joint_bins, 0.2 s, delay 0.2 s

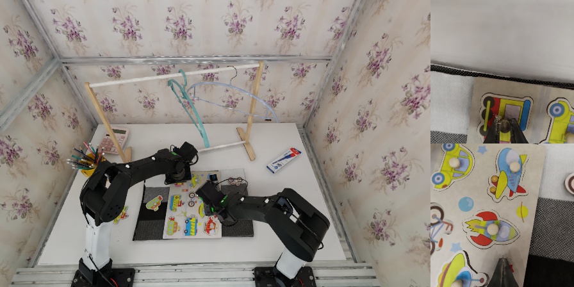R joints 49 96 45 -13 19 34, 271 -72 26, 53 11 -84, 19 -98 -1, 0. L joints -36 120 86 -43 -14 -43, 384 83 31, 32 8 -94, 17 -99 -2, 13. Camera -134 -65 875, 65 -1 -76, -1 -100 1

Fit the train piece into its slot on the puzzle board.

128 126 129 128 129 127 0 128 115 126 128 129 128 72
